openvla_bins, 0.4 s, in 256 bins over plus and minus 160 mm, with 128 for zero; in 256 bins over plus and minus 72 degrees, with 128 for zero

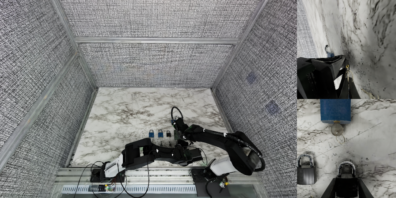R 220 264 899, -1 31 95, 100 1 1, 33. L 217 292 842, 17 -19 97, -14 97 21, 1. Camera 887, 1 -64 -77

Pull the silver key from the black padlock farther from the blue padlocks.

128 133 133 128 128 128 0 128 132 134 128 128 128 0
